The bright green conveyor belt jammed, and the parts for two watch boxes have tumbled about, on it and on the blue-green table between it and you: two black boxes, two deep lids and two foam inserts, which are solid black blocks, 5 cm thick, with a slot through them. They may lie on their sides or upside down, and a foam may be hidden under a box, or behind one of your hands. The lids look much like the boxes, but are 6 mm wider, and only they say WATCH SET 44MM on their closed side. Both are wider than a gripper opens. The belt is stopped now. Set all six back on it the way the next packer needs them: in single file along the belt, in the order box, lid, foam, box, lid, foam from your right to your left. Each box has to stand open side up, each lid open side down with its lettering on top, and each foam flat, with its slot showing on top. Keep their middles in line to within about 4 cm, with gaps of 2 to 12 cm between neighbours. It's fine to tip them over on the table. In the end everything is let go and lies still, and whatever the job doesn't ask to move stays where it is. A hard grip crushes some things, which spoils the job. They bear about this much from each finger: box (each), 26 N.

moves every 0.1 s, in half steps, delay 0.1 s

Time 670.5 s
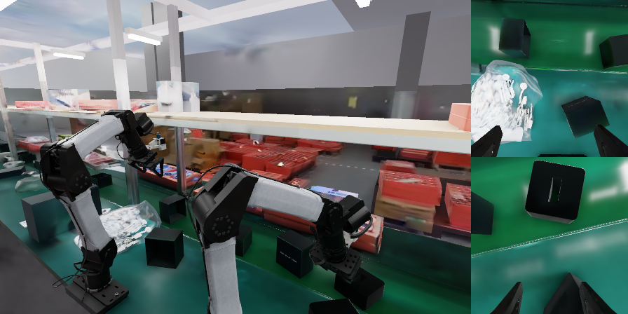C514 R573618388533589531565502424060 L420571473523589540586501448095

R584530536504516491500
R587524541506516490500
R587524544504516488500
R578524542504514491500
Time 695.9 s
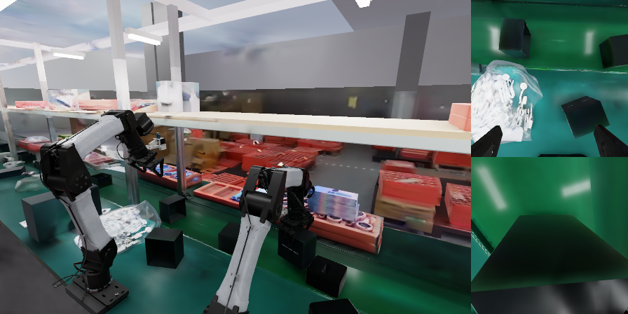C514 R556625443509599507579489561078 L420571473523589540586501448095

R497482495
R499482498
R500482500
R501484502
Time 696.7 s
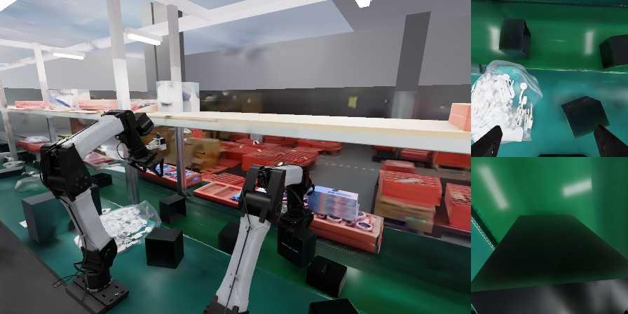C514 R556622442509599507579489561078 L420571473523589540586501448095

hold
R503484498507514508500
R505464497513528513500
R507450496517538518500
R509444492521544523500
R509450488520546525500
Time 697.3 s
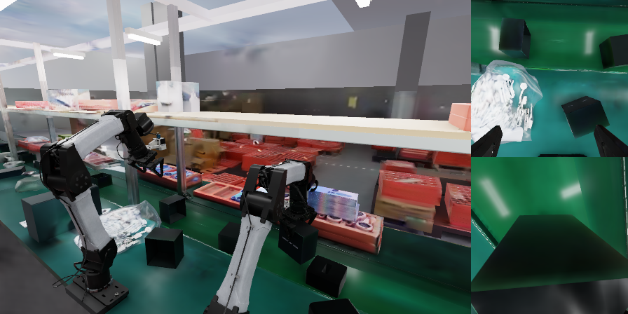C514 R558616442506599513587489548078 L420571473523589540586501448095

R508454486519548528500
R511462487519548528500
R512468486520546530500
R519474484522546529500
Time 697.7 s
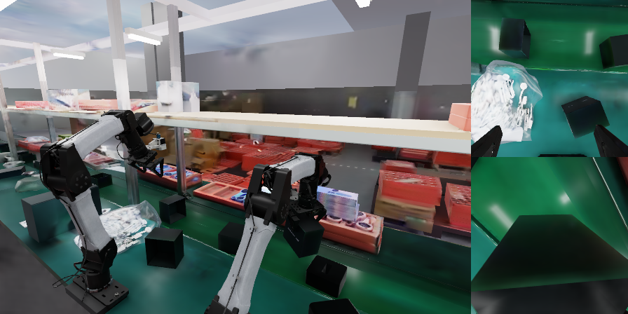C514 R562610439499598521597495525077 L420571473523589540586501448095

R523476484524546528500
R529480483524546525500
R532488483524546525500
R537496485525546527500
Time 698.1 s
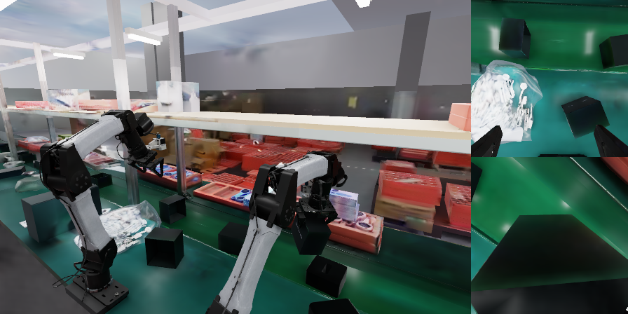C514 R567606433495595530600505501077 L420571473523589540586501448095

R543502486527546526500
R546504487527546526500
R546500487528546523500
R548494490529544522500
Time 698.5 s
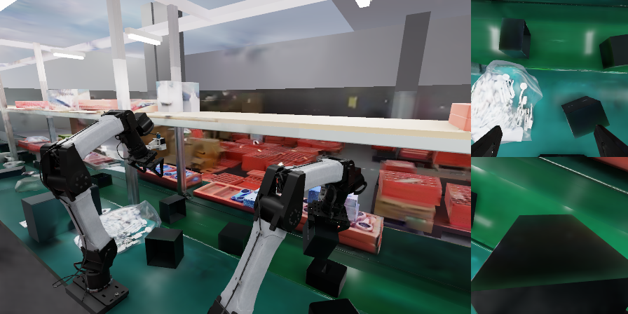C514 R575607428493592540596517477077 L420571473523589540586501448095

R548492490529544522500
R548492490529544522500
R548496487529544522500
R548496487529544522500
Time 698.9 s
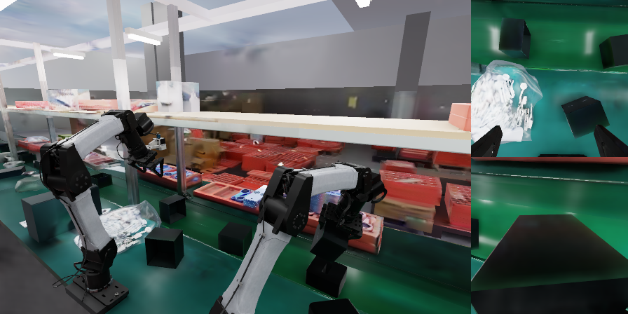C514 R582607423495587550585529457077 L420571473523589540586501448095

R551492488531544521500
R554490489530544519500
R554490489530544519500
R554488489530544519500
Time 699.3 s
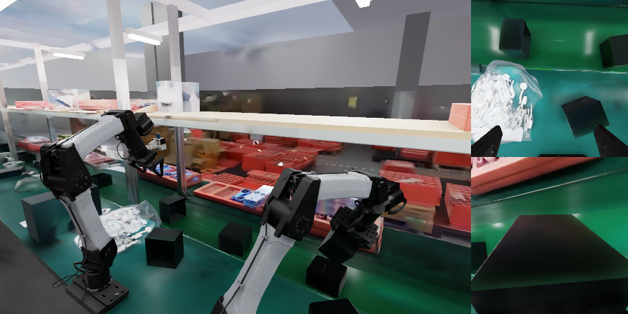C514 R590607418500581558569542441077 L420571473523589540586501448095

R555488486530546519500
R556488485530546519500
R558488484531546517500
R559488486531544517500
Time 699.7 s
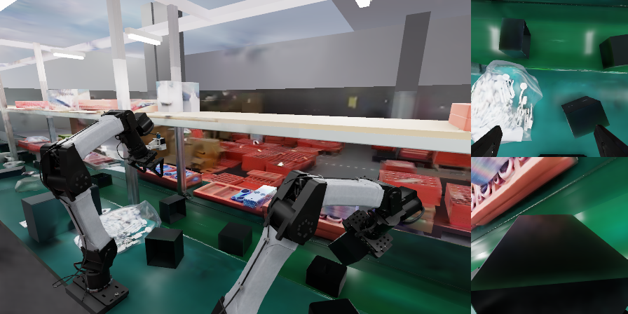C514 R597608413507576565547555431077 L420571473523589540586501448095

R559488486531544517500
R556492488530544515500
R554500489530544515500
R548508490530544515500
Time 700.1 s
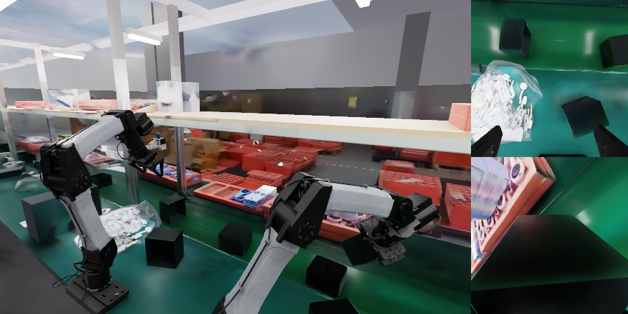C514 R604609409516571569523565428077 L420571473523589540586501448095

R548508495531546512500
R545514497531546512500
R546514498529546510500
R544520499528546509500
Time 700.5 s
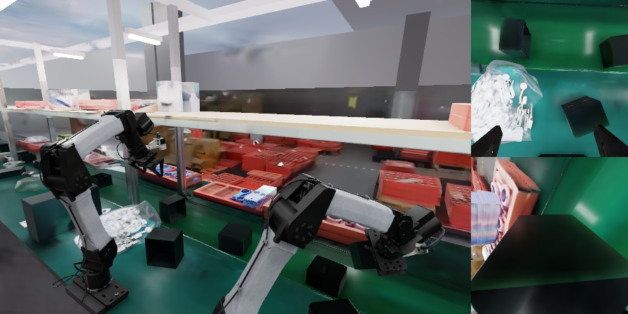C514 R607615407524567570497573432077 L420571473523589540586501448095

R541526499527548507500
R540530497525546503500
R542530496524546502500
R542508500518532494500
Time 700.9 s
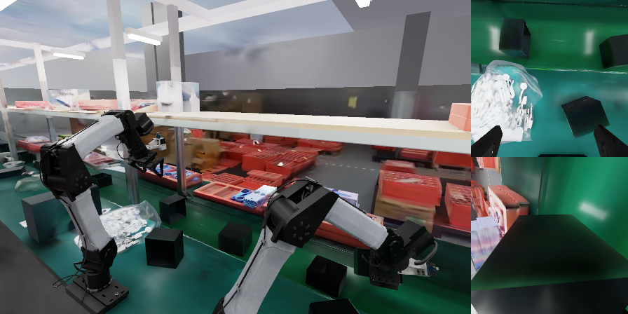C514 R608624406532564570474577441077 L420571473523589540586501448095

R539504502515526491500
R535506505513520490500
R527520502512518493500
R522518501508514493500
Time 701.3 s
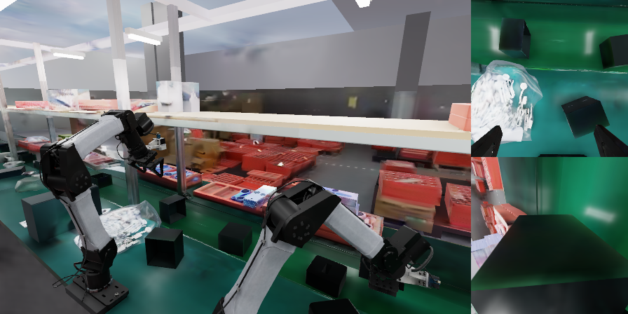C514 R611626405540561569466579449077 L420571473523589540586501448095

R522520501507510491500
R519524500505506492500
R515528502503504493500
R513534502501504495500
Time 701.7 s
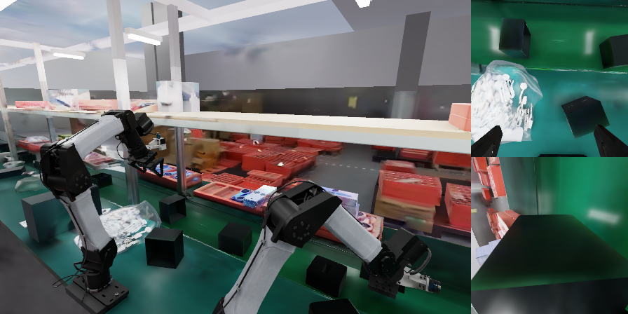C514 R613626405543559568465581453077 L420571473523589540586501448095

R511542503
R510548501501502497500
R508546502
R508538502
